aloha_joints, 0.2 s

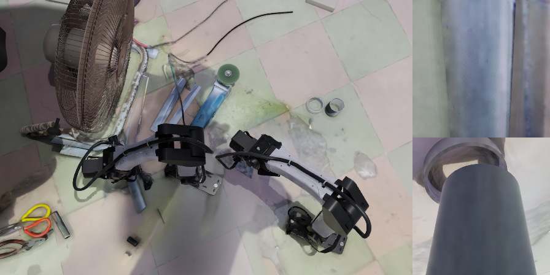R joints 73 96 72 -75 26 -34, 146 -1 122, 38 -25 -89, 89 37 27, 61. L joints 118 83 44 -49 10 72, -84 441 39, 12 11 -99, 73 -68 1, 58. Camera -189 85 1258, 26 12 -96, 42 -91 0
[2.068, 1.450, 0.760, -0.849, 0.169, 1.249, 0.64, 1.272, 1.675, 1.261, -1.310, 0.455, -0.600, 0.66]

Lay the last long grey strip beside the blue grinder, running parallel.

[2.068, 1.450, 0.760, -0.849, 0.169, 1.249, 0.63, 1.274, 1.674, 1.240, -1.310, 0.469, -0.616, 0.60]
